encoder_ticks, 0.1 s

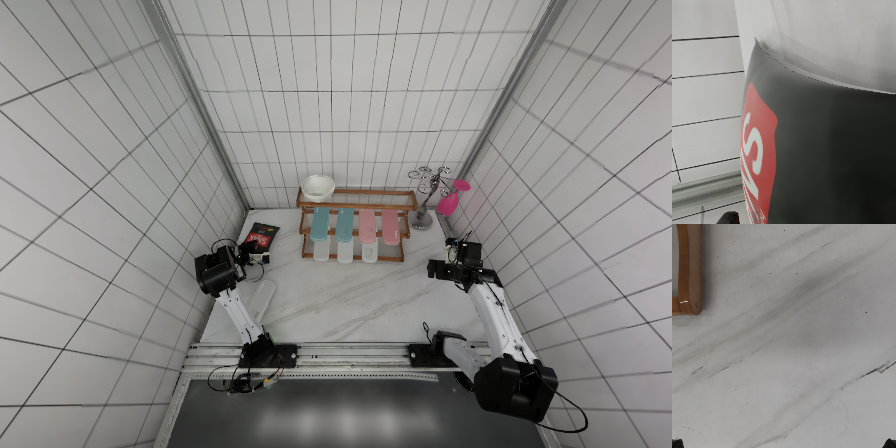R joints -11 58 48 -45 -3 -4, 265 -347 163, 56 -7 -82, -12 -99 0, 91. L joints 32 127 53 47 42 110, 469 462 30, 92 -22 -33, -32 10 -94, 46. Camera -127 61 889, 65 0 -76, 0 -100 0
1928,2714,2591,1537,2015,2008,91,2409,3490,2654,2577,2528,3298,46

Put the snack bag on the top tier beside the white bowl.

1928,2714,2591,1537,2015,2008,91,2400,3495,2667,2559,2511,3283,41
